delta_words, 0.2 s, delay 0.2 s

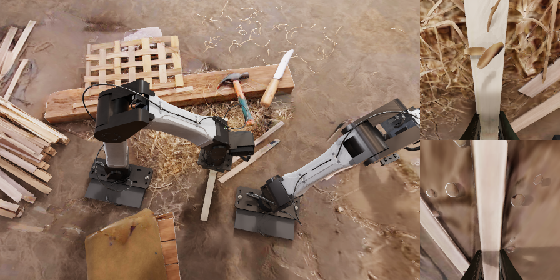R 554 859 325, -2 100 -1, 37 0 -93, 21. L 32 850 288, 1 100 2, 98 0 -20, 21. Camera 872, 2 91 41, 100 -2 0

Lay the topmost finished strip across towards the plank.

R right 5 up 14 away 2 tipaway 0 close 21 L left 6 down 6 near 4 tipnear 1 tipleft 1 close 21
